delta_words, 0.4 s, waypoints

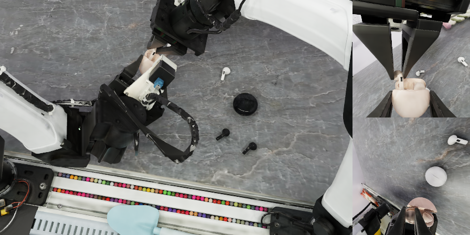R -40 568 422, -57 81 13, 80 59 -15, 15. L -51 597 387, 34 19 92, 77 51 -39, 49. Camera 695, 0 90 44, 100 0 0

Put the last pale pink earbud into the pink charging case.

R right 2 down 3 cw 1 tipright 1 close 3 L tipaway 0 close 41
